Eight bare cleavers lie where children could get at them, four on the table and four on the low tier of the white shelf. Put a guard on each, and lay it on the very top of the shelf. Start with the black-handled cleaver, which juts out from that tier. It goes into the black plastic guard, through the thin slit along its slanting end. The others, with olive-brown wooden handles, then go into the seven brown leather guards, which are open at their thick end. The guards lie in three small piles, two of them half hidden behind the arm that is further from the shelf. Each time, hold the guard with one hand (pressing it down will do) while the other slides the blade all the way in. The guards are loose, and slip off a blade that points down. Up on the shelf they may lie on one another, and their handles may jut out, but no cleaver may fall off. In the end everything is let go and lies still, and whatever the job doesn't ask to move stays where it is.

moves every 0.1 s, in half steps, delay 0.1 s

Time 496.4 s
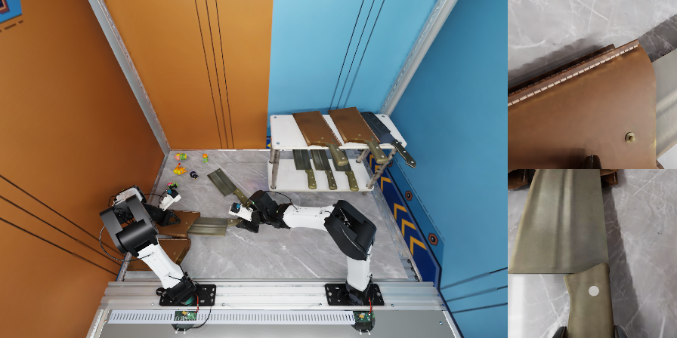C549 R473711354423563509513502599032 L411716356554583515576459450000

L509544476486508503500
L509544476486508503500
L509544476486508503500
L508542477487508505500
L509544476487508505500
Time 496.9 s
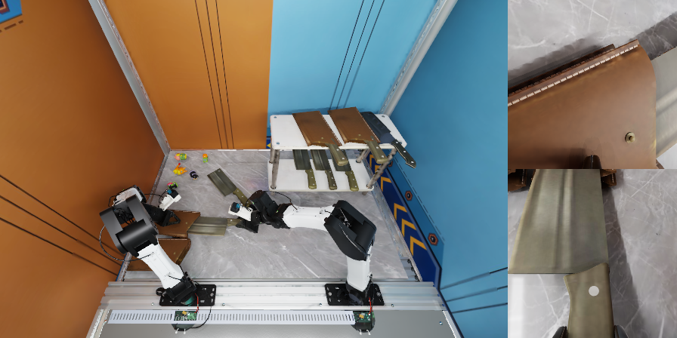C549 R473711354423564509514502599032 L411716356554583515576459450000

L509544476486508503500
L509544476486508503500
L509544476486508503500
L509544476487508505500
R492502500497500500490 L508544477487508505500
R482504502496502499490 L508544477487508505500
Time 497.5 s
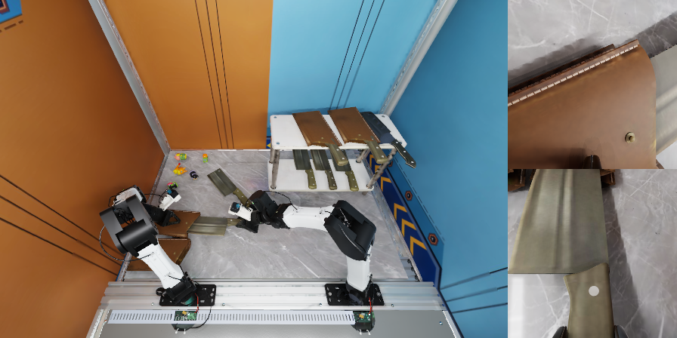C549 R473711355423564510515502599032 L411716356554583515576459450000

R468508503494504497490 L509544476486508503500
R462510500496504496490 L509544476486508503500
R450514498494504495490 L509544476486508503500
R440514497497504494490 L508544477487508505500
